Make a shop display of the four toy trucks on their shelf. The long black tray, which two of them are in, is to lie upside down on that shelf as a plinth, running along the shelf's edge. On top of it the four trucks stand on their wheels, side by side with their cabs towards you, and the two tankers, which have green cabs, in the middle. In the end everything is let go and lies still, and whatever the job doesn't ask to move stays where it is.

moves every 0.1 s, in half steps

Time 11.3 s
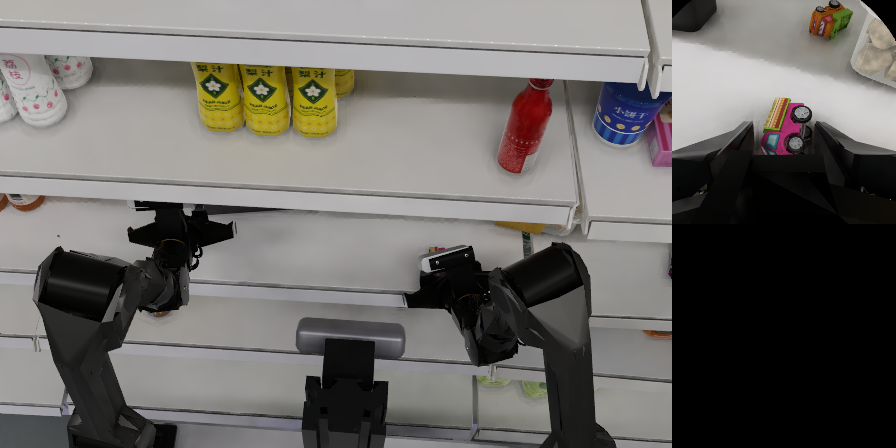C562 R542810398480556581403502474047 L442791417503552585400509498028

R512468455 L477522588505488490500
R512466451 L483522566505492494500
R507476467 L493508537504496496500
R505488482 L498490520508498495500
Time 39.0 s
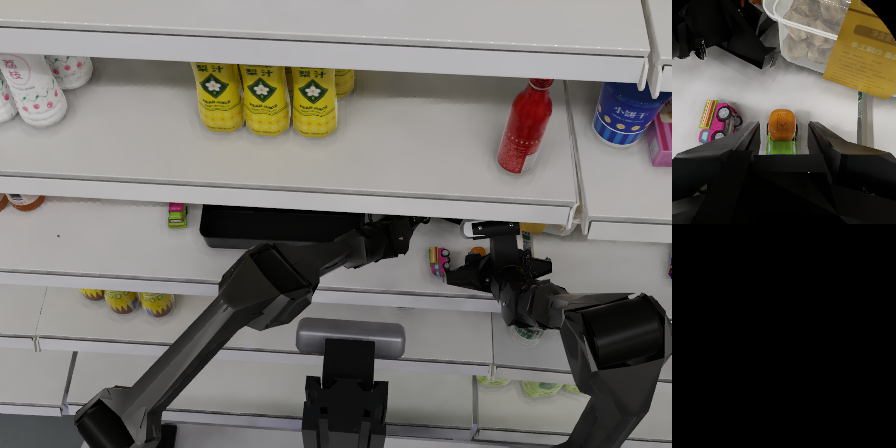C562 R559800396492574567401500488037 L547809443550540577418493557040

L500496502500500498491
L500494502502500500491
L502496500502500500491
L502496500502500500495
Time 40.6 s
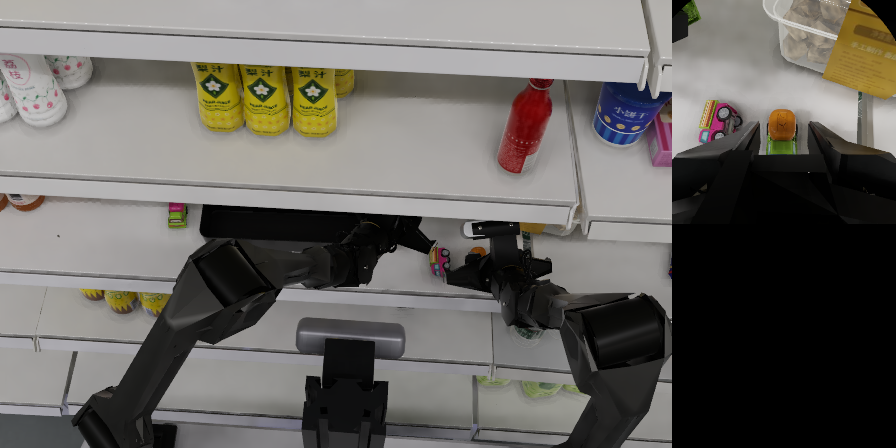C562 R559800396492574567401500488037 L529794420546549574417495556034

L372456478502472498500
L348478478500468498500
L334496483498462498500
L328514484496460498500
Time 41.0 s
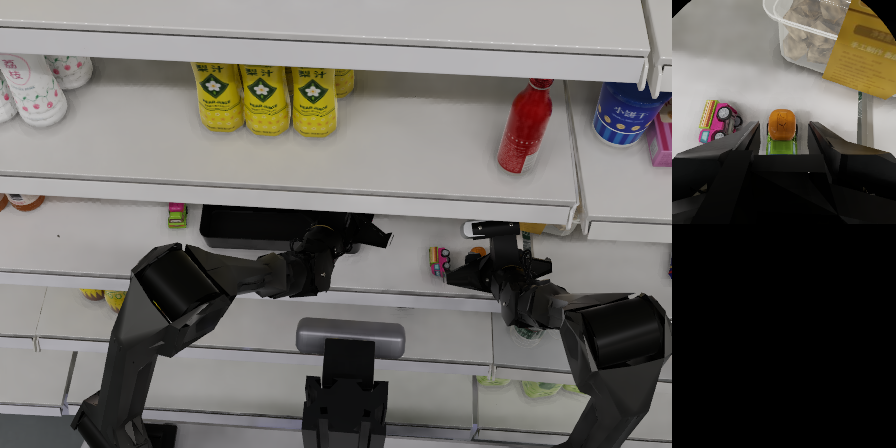C562 R559800396492574567401500488037 L507783417535546582409497541034

L328526482496460500500
L326534482496460500500
L326538482494460500500
L326544480494460502500
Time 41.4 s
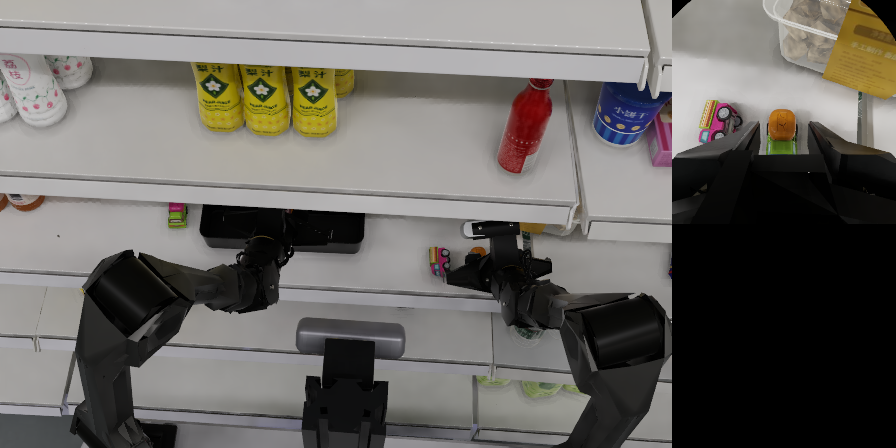C562 R559800396492574567401500488037 L482782414520545587403500523034

L328546478494460502500
L329552474492462505500
L331556471491460507500
L333566471489460509500
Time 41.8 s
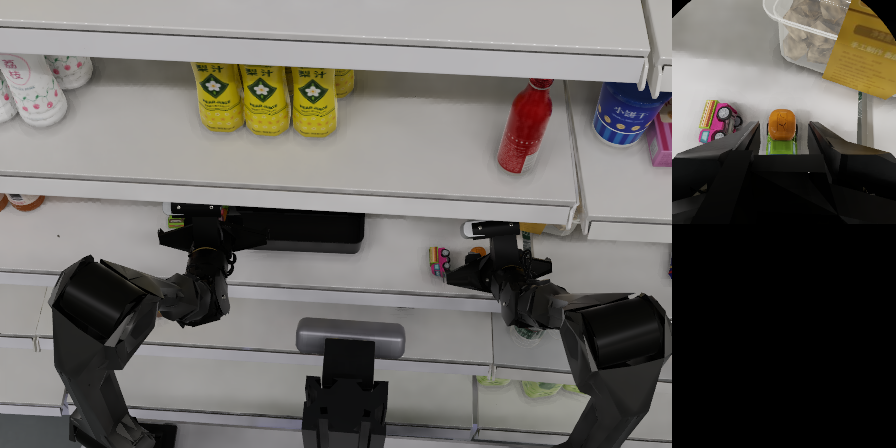C562 R559800396492574567401500488037 L455784411501545589400502500034

L335572471485460511500
L349582472483464511500
L365592473479468510500
L396594474477474508500
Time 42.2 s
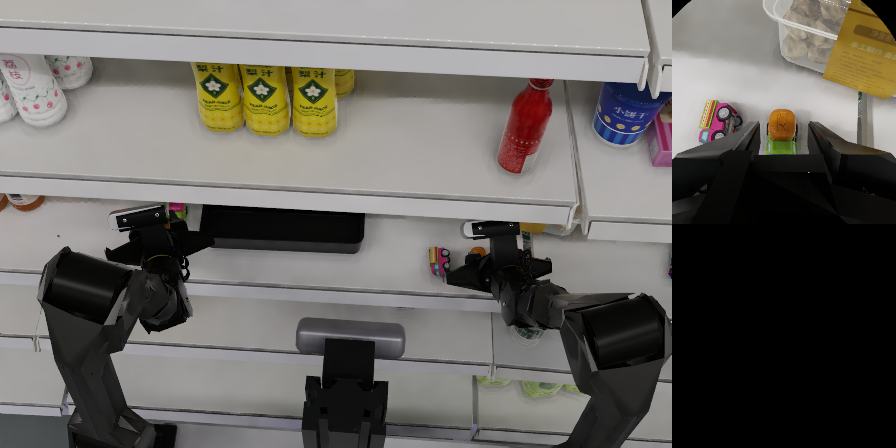C562 R559800396492574567401500488037 L428790409480548585403499477034

L418592475477480508500
L448574476481488508500
L470560478484494505500
L484548479486496505500
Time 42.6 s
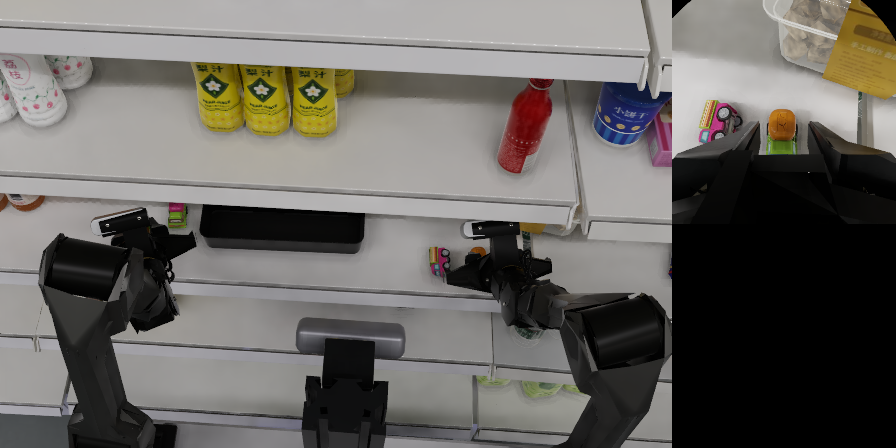C562 R559800396492574567401500488037 L422795408475551582404498472034

L488546479486496505500
L488546479486496505500
L488546479486498505500
L488540481488498505500
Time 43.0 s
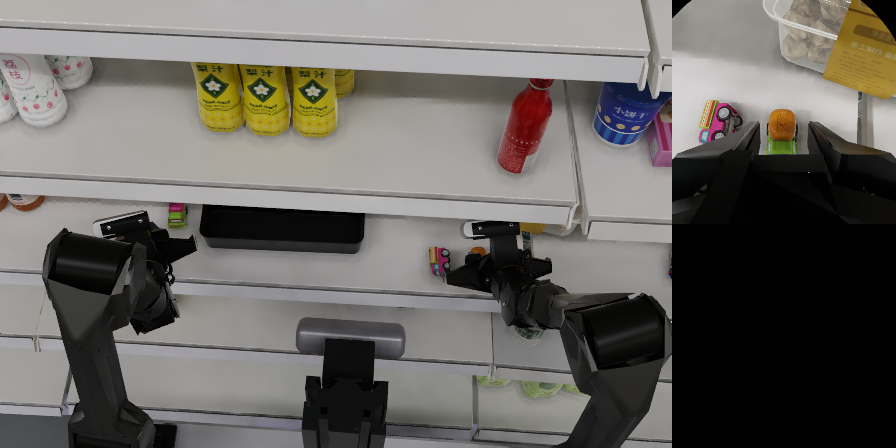C562 R559800396492574567401500488037 L421797408474553581404496472034

L493528485492498503500
L495516492
L498506496
hold
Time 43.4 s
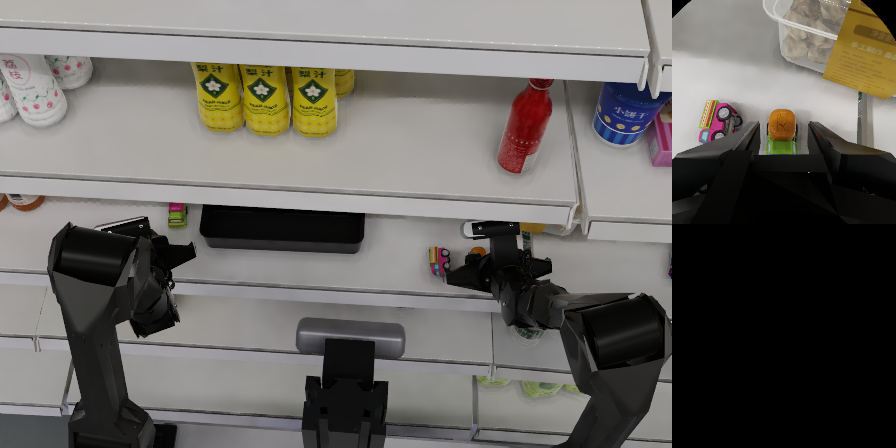C562 R559800396492574567401500488037 L420800406473555579404494472034

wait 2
L498512504
L501522510
L501528516
L504526524
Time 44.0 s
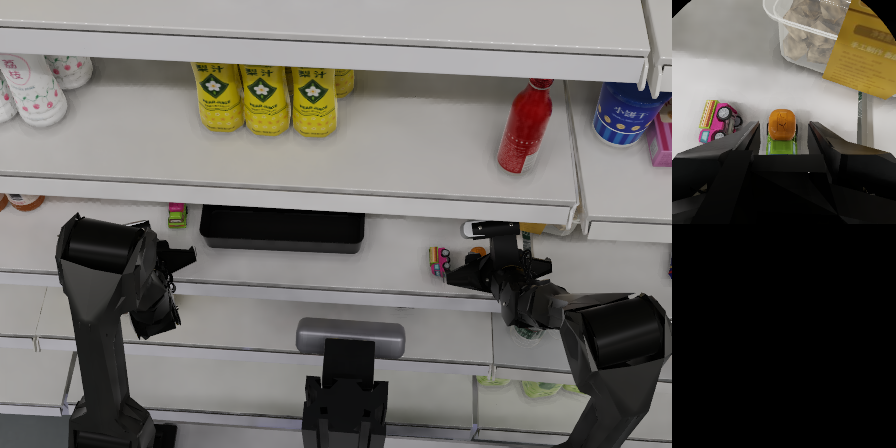C562 R559800396492574567401500488037 L420805406473556578404493471034

L504520526
L504516522
L503506516
L503498514
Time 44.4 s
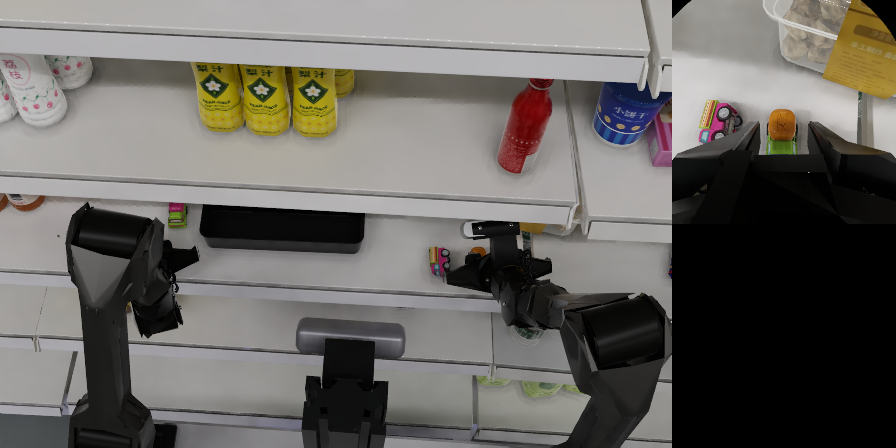C562 R559800396492574567401500488037 L420808408473556578404493472034

L503496510502500500514
L503496510502500498513
L503496508502500500507
L503496508
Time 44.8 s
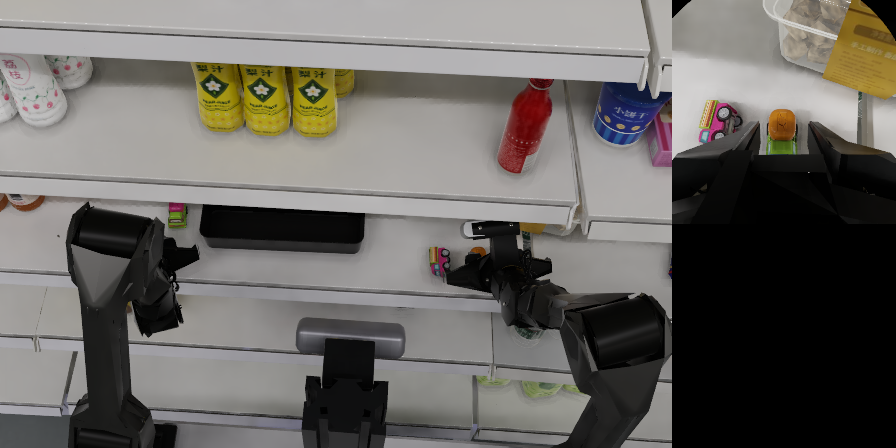C562 R559800396492574567401500488037 L420808409473555579404494472046

L502498506
hold
L507488483
L511478463
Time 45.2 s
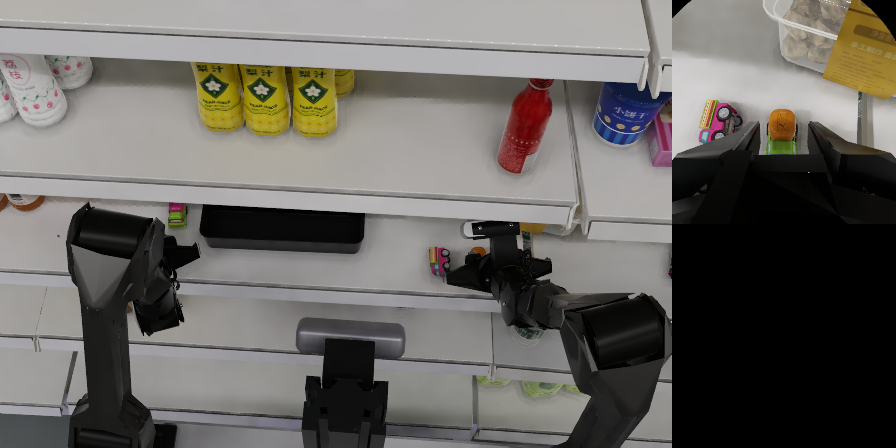C562 R559800396492574567401500488037 L421807408473555579404494471046

L516472453
L516470449
L519466456498504496495
L521464464496506494495
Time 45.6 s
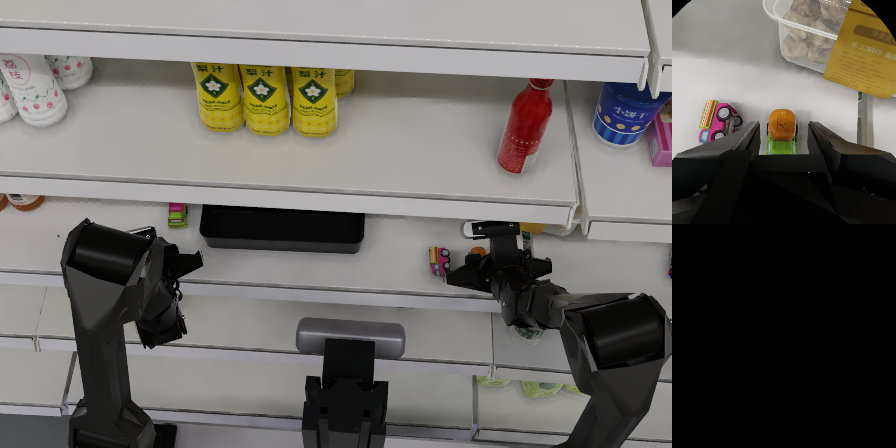C562 R559800396492574567401500488037 L424801402474554580404496472043

L538462479493518489491
L552462492491528485493
L561466515486536481491
L567472537486542481493
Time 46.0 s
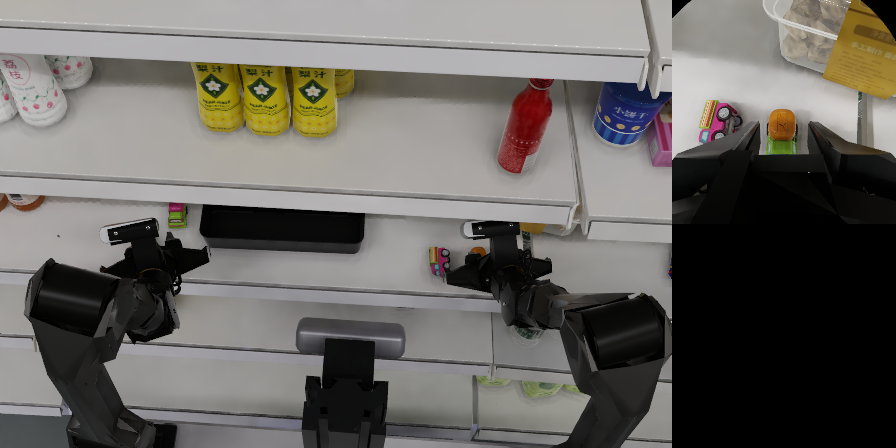C562 R559800396492574567401500488037 L431794403490559580401505484032

L572476550485542483494
L574480550485538485500
L564496541483530491500
L553510534482522495500
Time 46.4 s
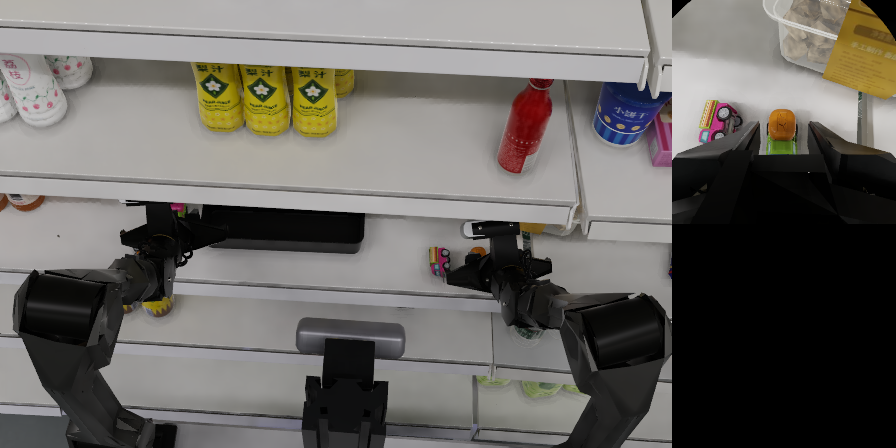C562 R559800396492574567401500488037 L442791412510564576401513503028

L532516518486514499500
L516516505490506501500
L508510497494504500500
L506506496
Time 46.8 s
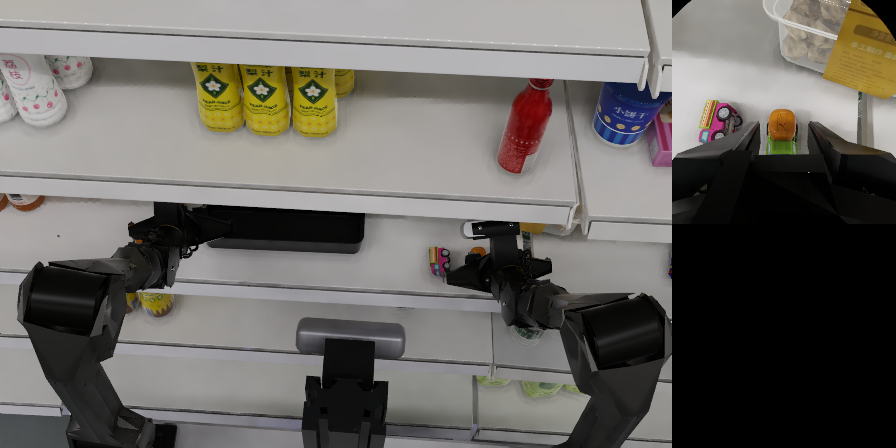C562 R559800396492574567401500488037 L444792413513567573401514505028

L506506498
L504504498
L502504498
hold
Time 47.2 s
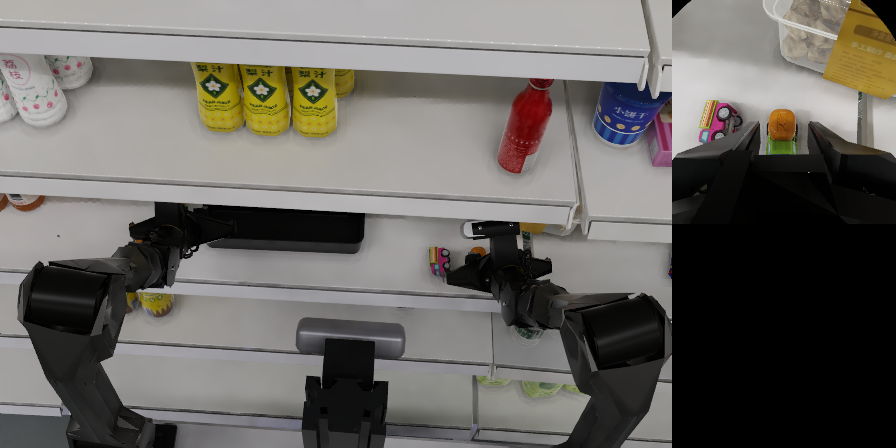C562 R559800396492574567401500488037 L445793413513568572401514506028

hold
hold
hold
R500502500 L503522516
L505544534
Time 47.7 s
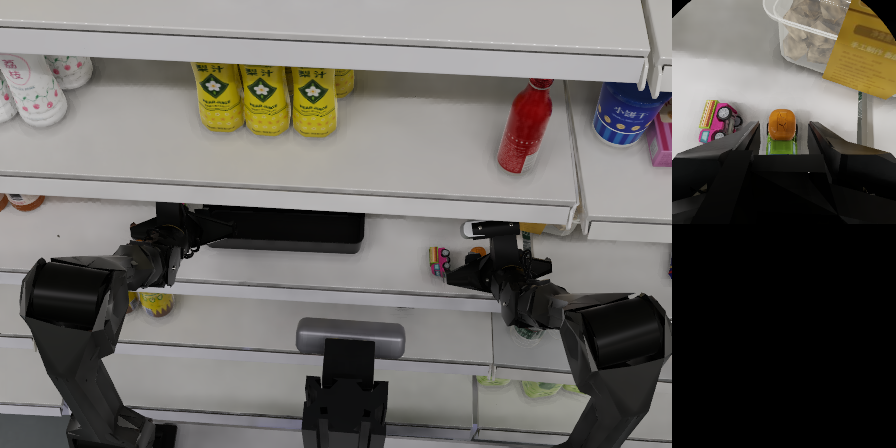C562 R559800396492574567401500488037 L445794413513569571401513506028

L508548546
L508538550
L507522540506500500500
L504512530506500500500
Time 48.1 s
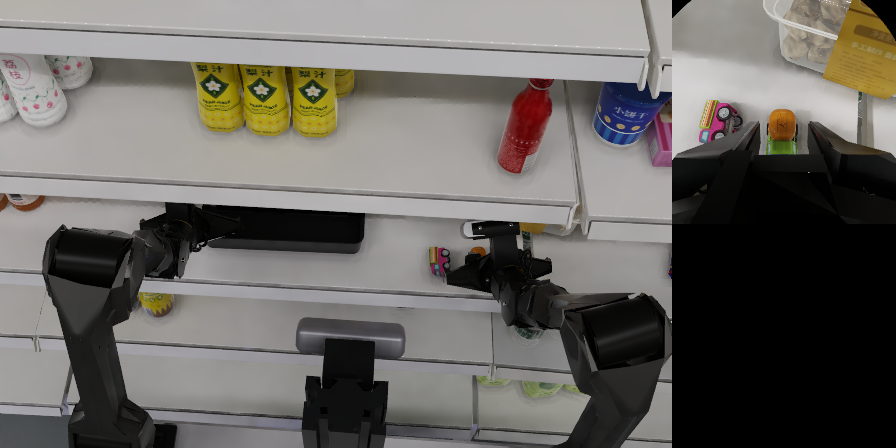C562 R559800396492574567401500488037 L446803420513570570401513505028

L501500516506500500500
L503492510506500500500
L503488508506500500500
L500488506
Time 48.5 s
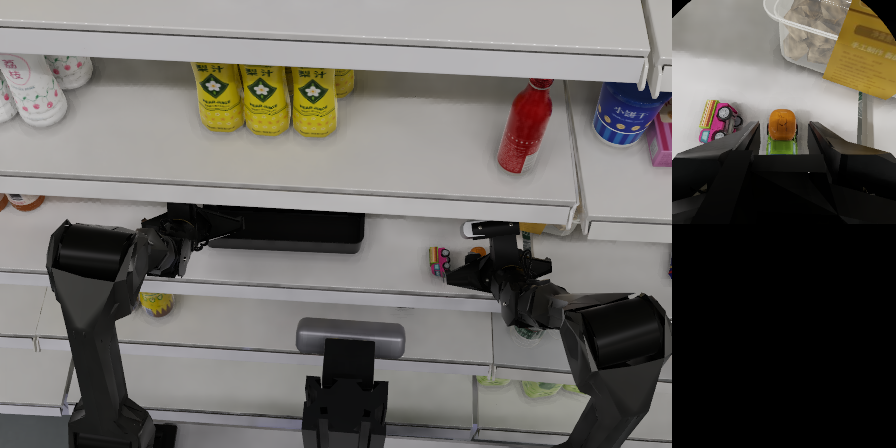C562 R559800396492574567401500488037 L446805421513570570401513505028

L500488506506500500473
L500488506506500500473
L500490504504500500487
L500492502
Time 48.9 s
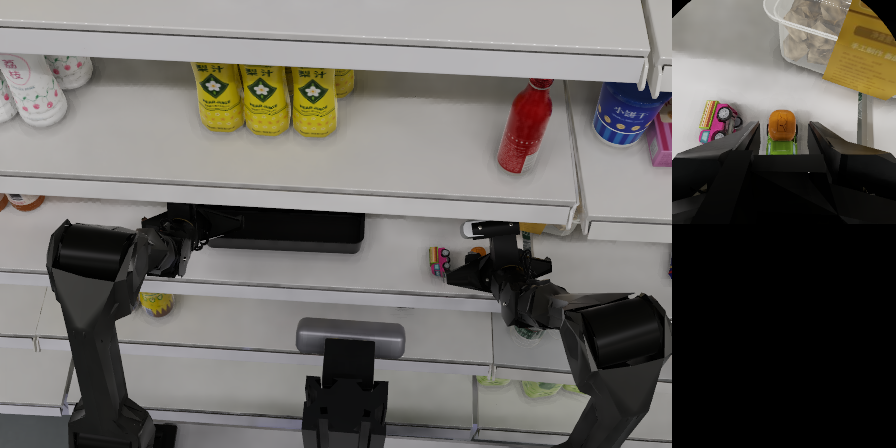C562 R559800396492574567401500488037 L446804421513569571401513506002

L500492502
L500492502
R476484482505504512508 L500472498
R453470464510506521508 L500450494
R418454450515514537514 L498444476
R395446448516520549510 L497452458
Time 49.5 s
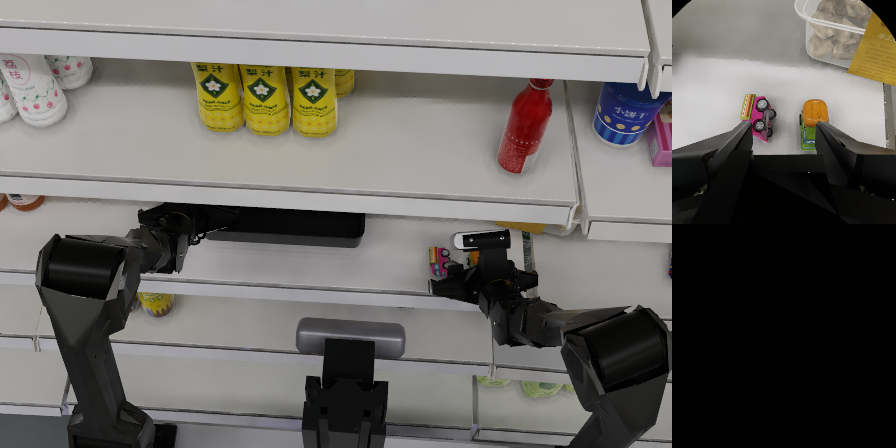C562 R549796390485569571401490490051 L446796421514567573401513507002

R388446457512526551514 L509480437495488488499
R389452465508528552510 L520504426492478477499
R387454469504528548515 L532516405483466461499
R383452473502528546510 L537516391474458450499
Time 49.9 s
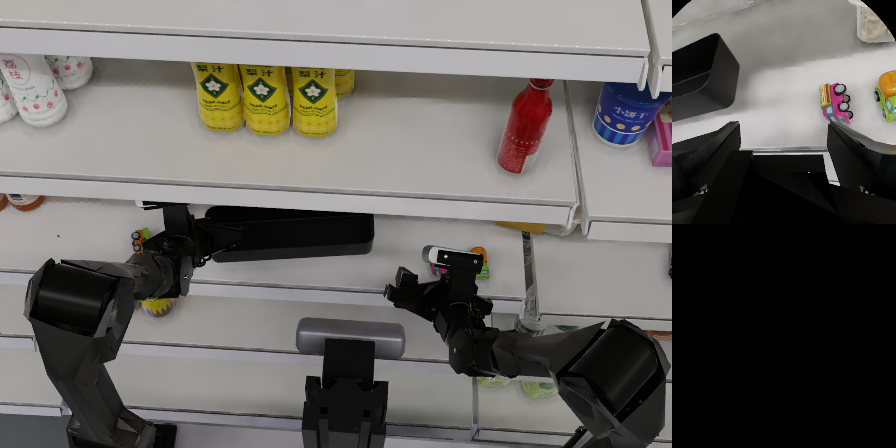C562 R530789383478561576407464502069 L450795407514569571403525495002

R375450472500530546511 L543514386461456443499
R373452468498530546507 L549522384449458440499
R381456467497528540500 L551530384439460443499
R389458471497524536500 L551536384434462447499
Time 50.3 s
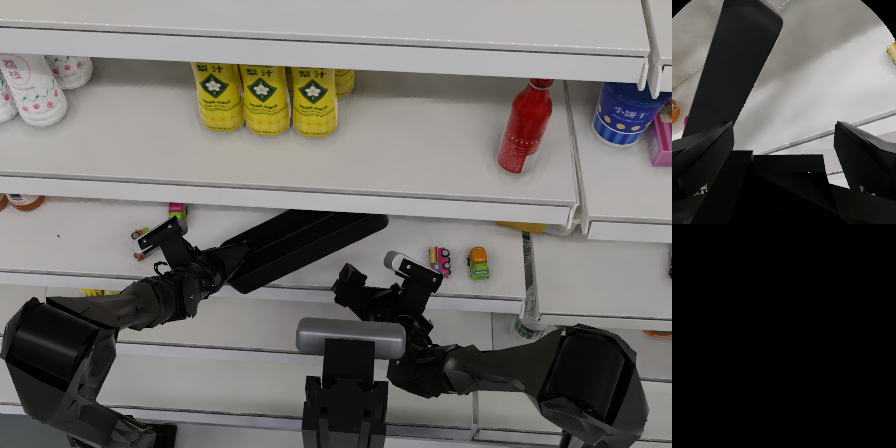C562 R510781378477556579420442517078 L457795391522578559420549466002

R408466477496520528500 L549540384428460454499
R422472482498514522500 L549542382424458458499
R451482490499506514500 L549540382427458466499
R472488496502500506500 L547534386434462473499
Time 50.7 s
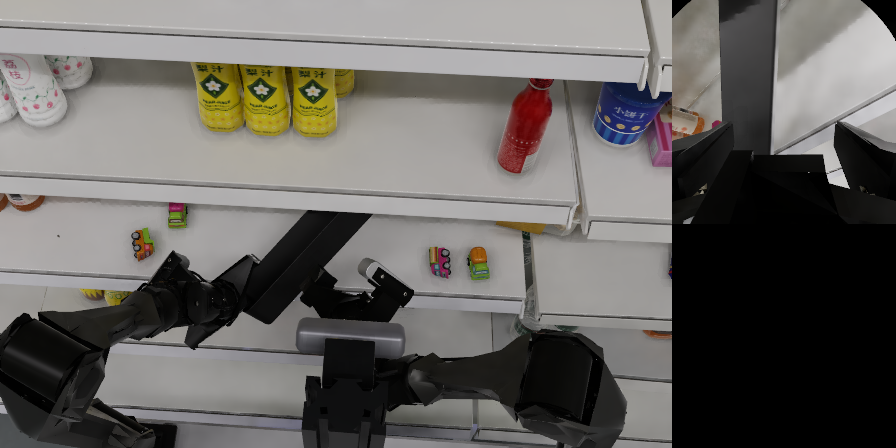C562 R500778375479555581429434526078 L464798377530587540442550436002

R484490499 L540526402446470482499
R484490501502494502500 L531524415455478488499
R484488499502494502500 L517522436467488495499
R484490499502494502500 L504522454476496500499
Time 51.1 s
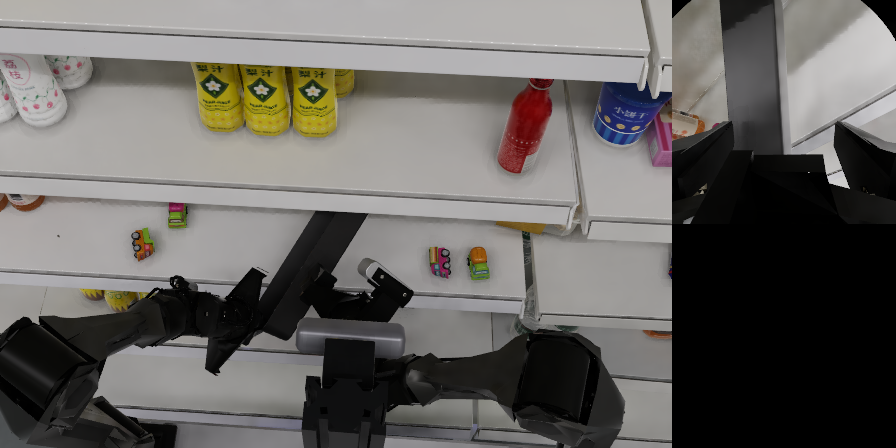C562 R500778376480555581430434527078 L471799367535589530458543420002

R486492499502494502500 L497522464480500504499
R490494499502494500500 L493522466482502505499
R492496499 L493524466482502505499
R492498499 L493524468482502505499
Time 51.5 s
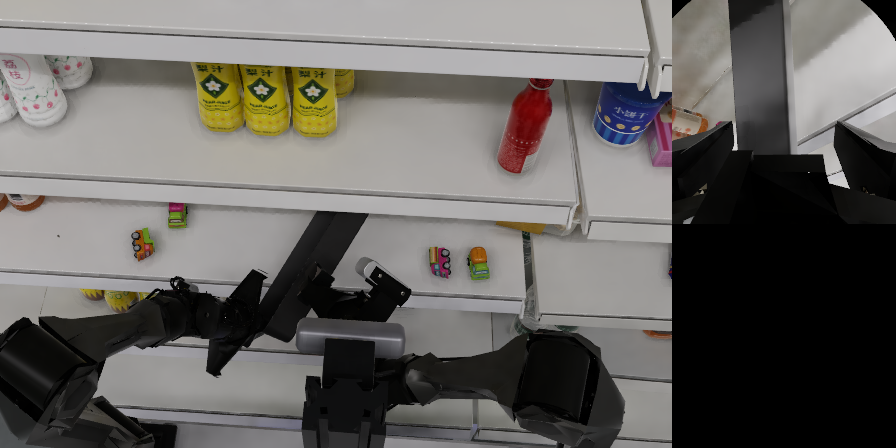C562 R499778376479554581430434526078 L471799366535589529458542420002

R496498498 L494520472484502505499
L494516480488502505499
L497510488492500503499
L498506494
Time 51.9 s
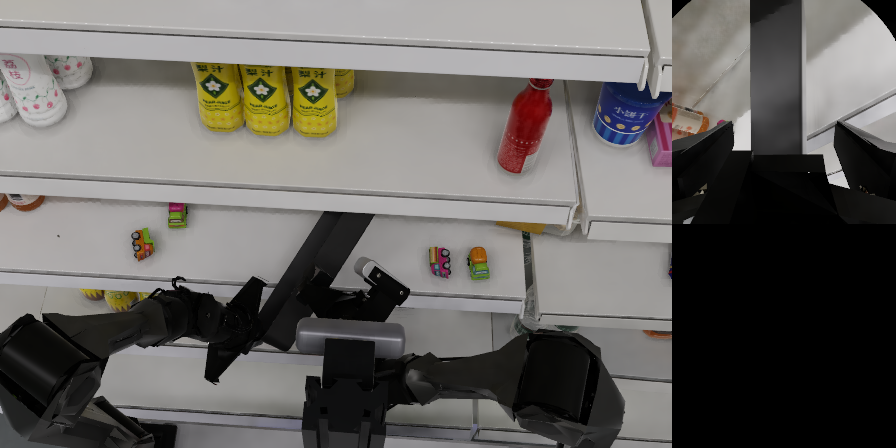C562 R499777376478554581430434525078 L471801363534591523457536417002

L498504498
hold
hold
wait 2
R494512527498500500493
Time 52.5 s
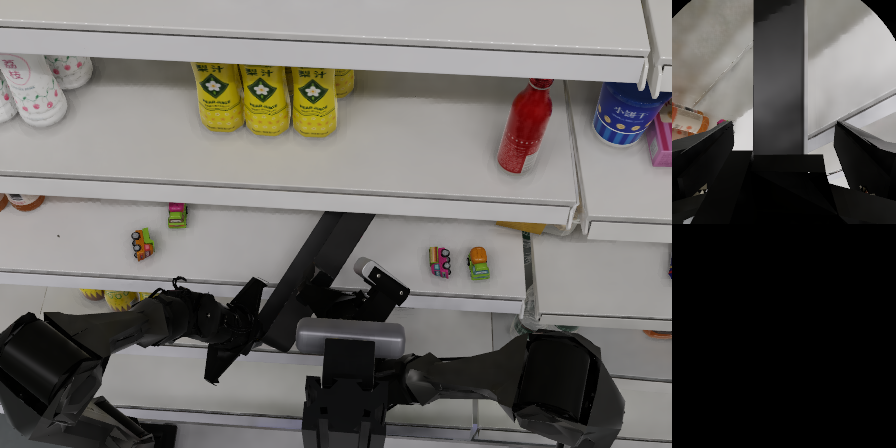C562 R498778376477554581429434525076 L471801362533592522457536417002

R486526553496500500493
R485532559496500500492
R488532553498502502495
R493522535
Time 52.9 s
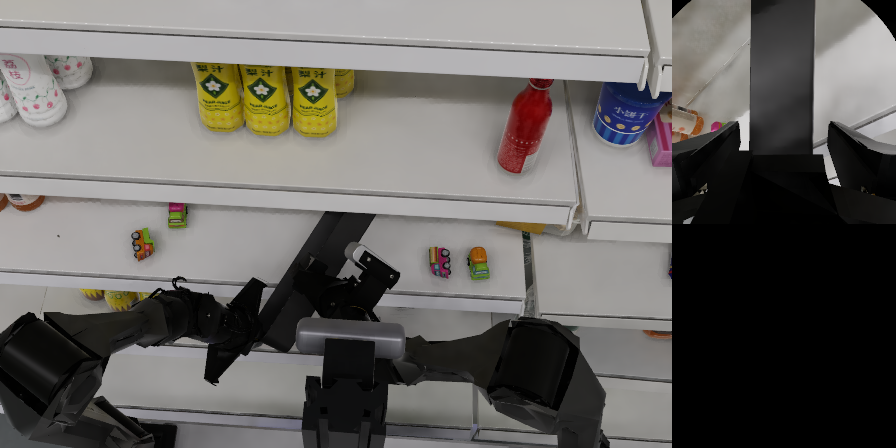C562 R496782383477555580428435524068 L471801362533592522457536417002

R496512526
R499504516
R503500512
R505498510500504504460
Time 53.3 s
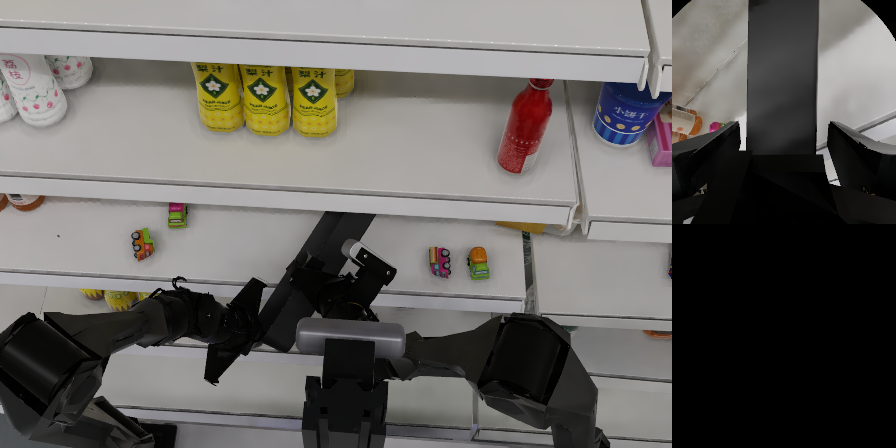C562 R495784385476555580428434524060 L471801362533592522457536417002

R505498508500504502460
R505498508498506502460
R507498507498506502460
R505498508500504502460
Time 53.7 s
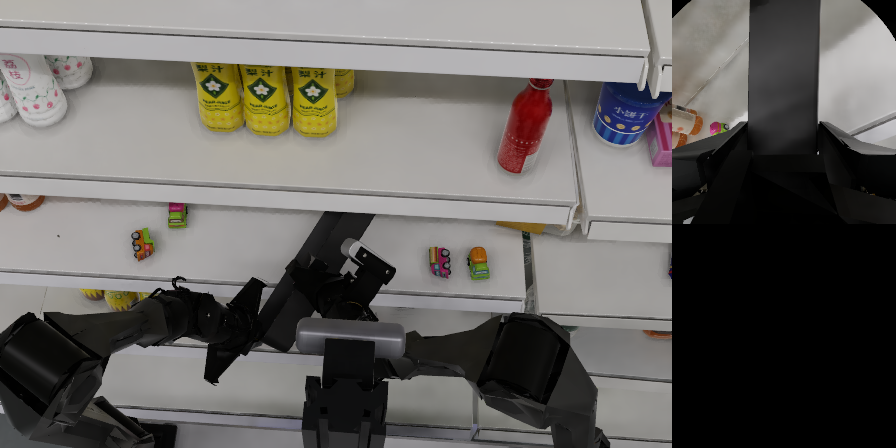C562 R494784385476555580428435524051 L471801362533592522457536417002

R506498505500504502460
R506498505 L500500500500500500521
R504500506 L500500500500500500521
R504498504 L500500500500500500514
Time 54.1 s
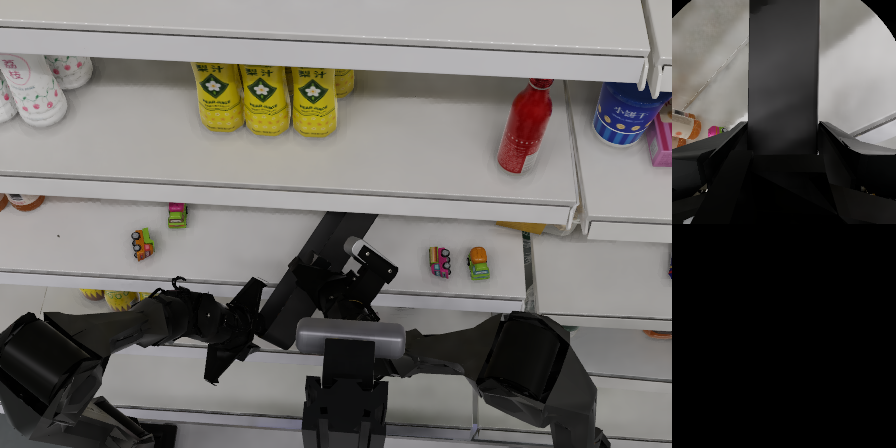C562 R495784386477556580429434526051 L471801362533592522457536417021

hold
R498496498
R498496498
R498496498
R498496498 L484482503
R498496498 L468464507
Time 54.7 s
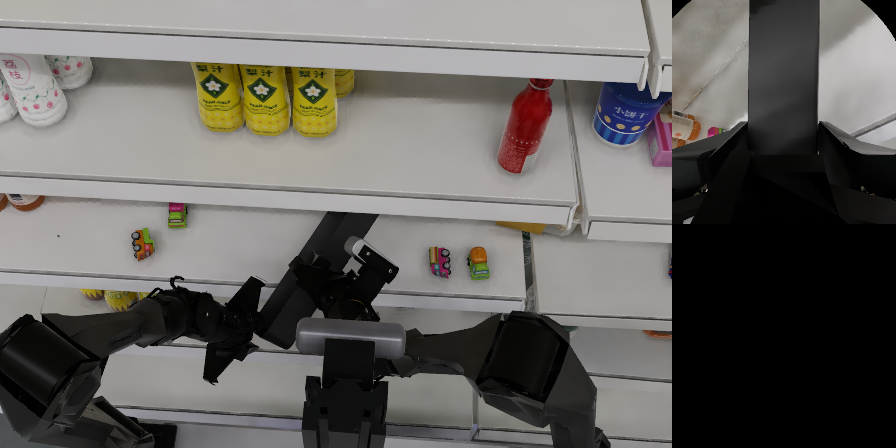C562 R496784386477556580429434526051 L469800363533592522458536416022

L456450508
L454444508
R498496500507488481490 L449462514513514515505
R498494502511476463490 L444480523524524526505
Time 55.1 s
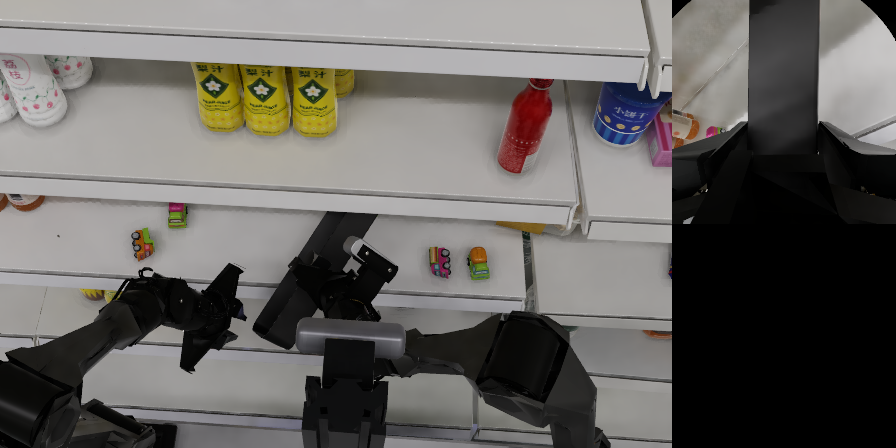C562 R496784386478555580426437523051 L462793365531592525455537419025

R498486502519462438490 L423492540541536539507
R496480502524454424490 L406498554554540544506
R496476502525452416490 L402500558560546547508
R498474502527450412490 L408502560564548547505
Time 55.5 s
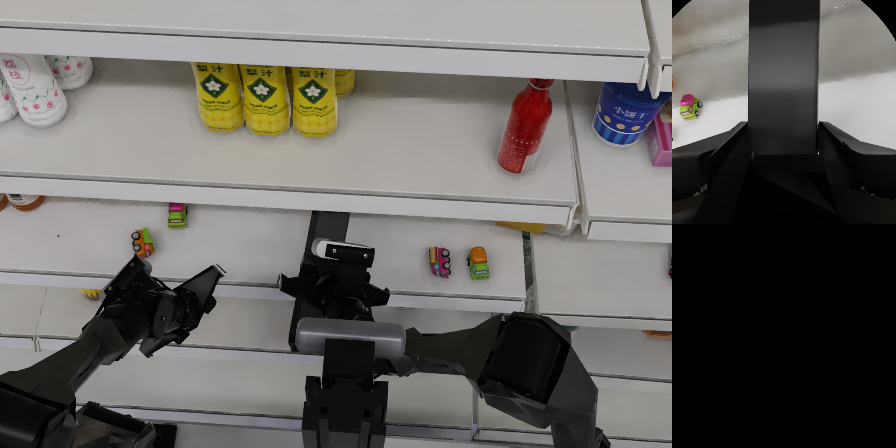C562 R495782386480555581404472495051 L447794372518589542431542442034

R498476500527448410490 L422498556560546547507
R498480500525446410490 L432494554558542545505
R494488502525444410490 L438488551554536546508
R492494505525444410490 L440486549552532548506
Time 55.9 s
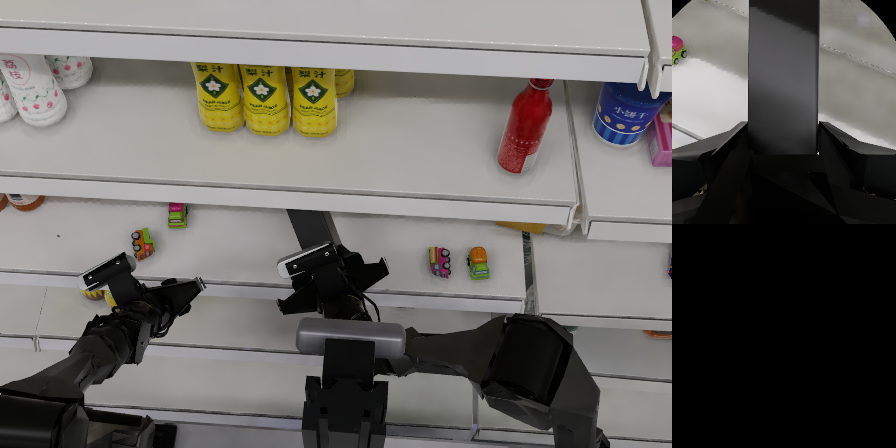C562 R495780386482553583409523465051 L435795378509578562411535470043

R489506513527442412490 L440478549548530552500
R487516519529440411490 L436470549549528554500
R484538529531436413490 L444464549542528549500
R485554539533436413490 L453462544538530543500
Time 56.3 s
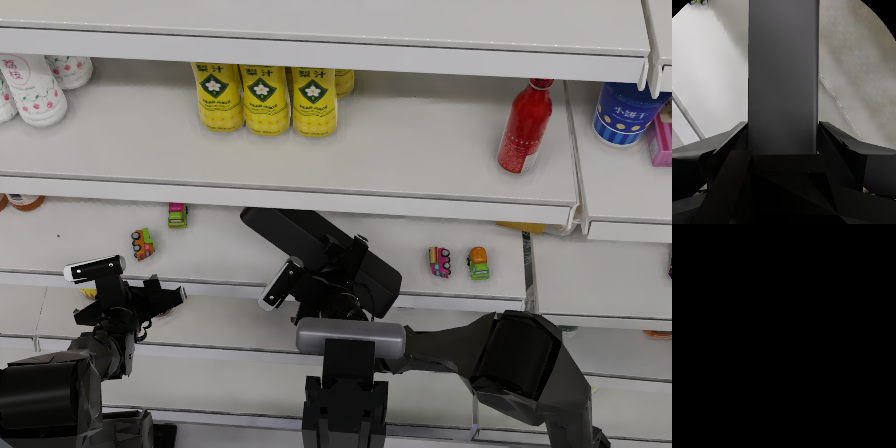C562 R493782388479550584441563449051 L425794382500567574402516485045

R489570539528442425490 L471464536531528532500
R491576537525448436490 L484468529524524522500
R494566531518460454490 L496474522517516513500
R498554526513470467490 L503478518514510505500
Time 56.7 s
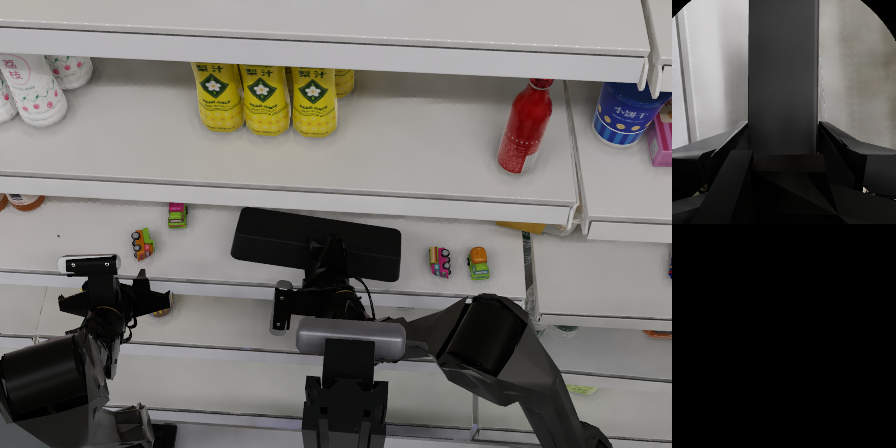C562 R491795395469547583490585448050 L421792385500561579400503498045

R503530516509484481490 L505478518514506503500
R507512509503494492490 L505476518514506501500
R510502505 L505478518512504501500
R513498507 L505478516512504499500
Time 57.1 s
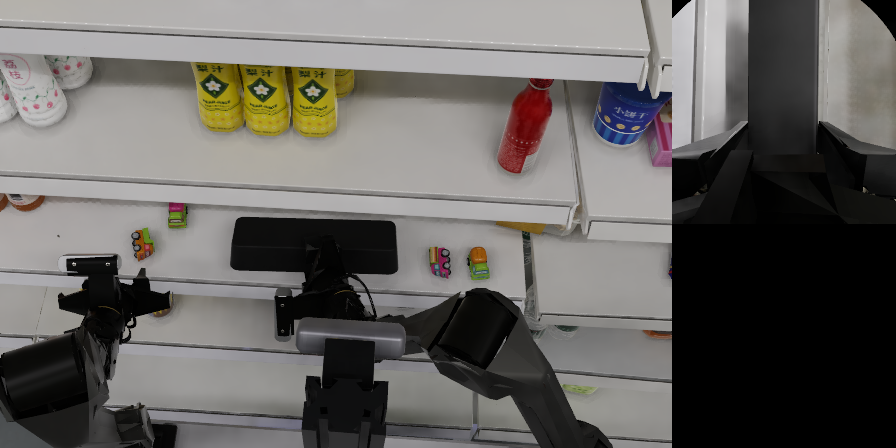C562 R490798395466547582498586450050 L420791385500561580400501499045

R513498507 L505482516512502499500
R513498507 L503486512508502499500
R510498505 L501492508
R508498503 L500496504
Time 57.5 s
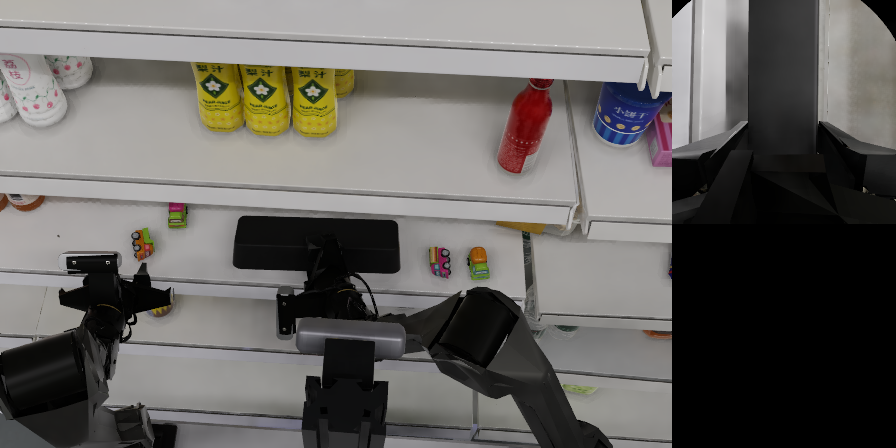C562 R491798396467547582498586449050 L421789387501557582400502500045

R504498502 L500496502
R504496502
R502496502
R502496502
R500496500
hold
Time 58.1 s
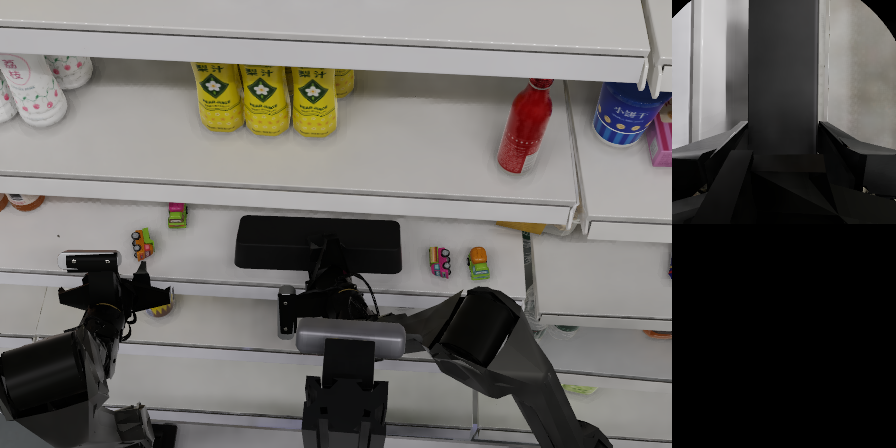C562 R492799396468548582498586449050 L421789387501557582400502500045

hold
hold
hold
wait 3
R500510506502500500490
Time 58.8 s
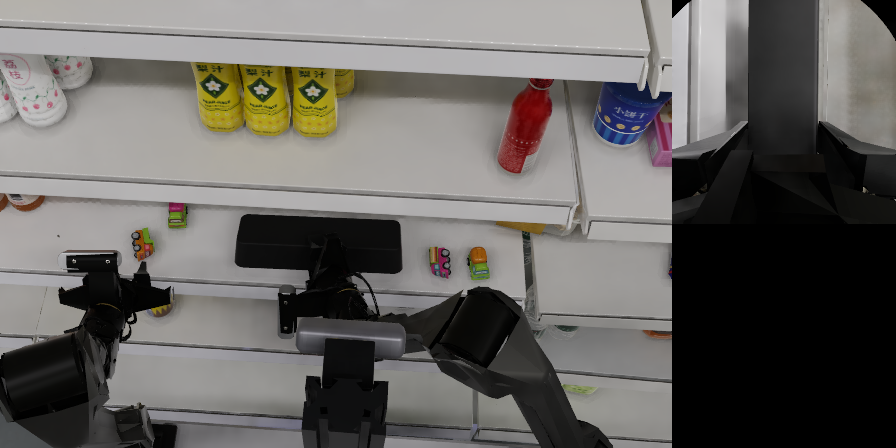C562 R492798396468547582498586450050 L421789387501557582400502501045

R503520514504502500490
R504530520506502500490
R504536524506502500490
R500524520
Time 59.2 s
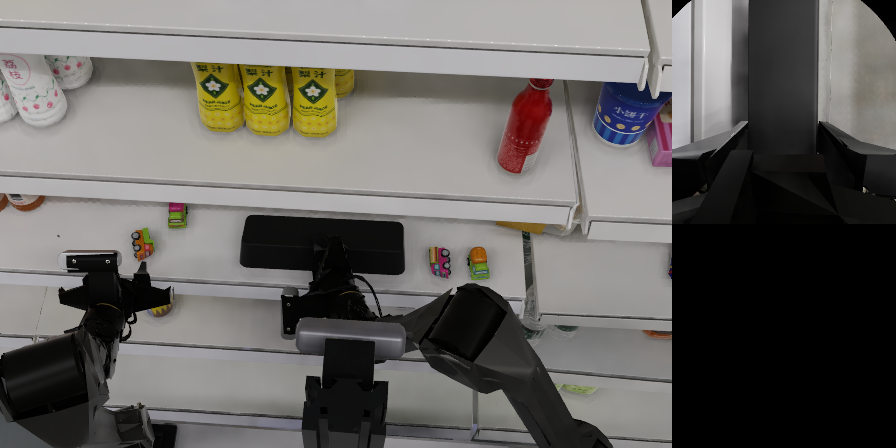C562 R494803398470546584498587451050 L421789387501557582400502501045

R497508514
R495502508502500502514 L500502502500496502500
R495500506502500502505 L500500502500494506500
R495504506502500500507 L498502500499490510500
